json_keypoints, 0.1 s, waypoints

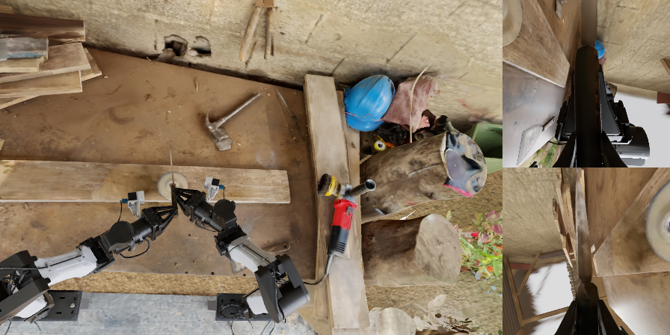R 328 -32 152, 54 82 -20, -22 -10 -97, 20. L 266 -28 165, 60 -79 -13, 21 0 98, 22. Camera 14 11 1147, 38 -25 -89, 1 -96 28
{"right": {"points": [263.0, -129.9, 176.5, 332.4, -30.2, 171.6, 323.7, -34.1, 132.7]}, "left": {"points": [193.8, 66.9, 181.1, 270.6, -27.6, 185.6, 261.5, -27.5, 144.4]}}

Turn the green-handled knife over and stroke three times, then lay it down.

{"right": {"points": [260.9, -130.1, 178.0, 333.8, -28.9, 187.8, 318.7, -36.0, 119.4]}, "left": {"points": [193.1, 66.7, 178.7, 268.8, -27.6, 177.7, 262.3, -27.6, 148.1]}}
